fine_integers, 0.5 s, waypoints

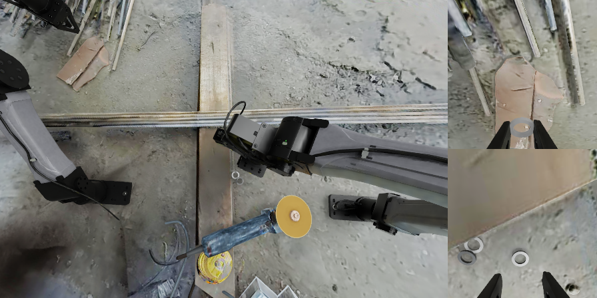R 132 -55 52, 6 16 -99, 94 -35 0, 40. L 500 515 91, 15 1 -99, -42 -91 -7, 24. Camera 61 0 564, 17 3 -99, 6 -100 -3
13197,-5492,5174,-24952,-17232,-2111,4043,50036,51455,9117,-30191,6732,-2297,2396

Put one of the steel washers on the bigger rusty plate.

13015,-5476,4499,-24837,-17237,-1895,3975,49979,53254,4246,-30828,6878,-1886,1368
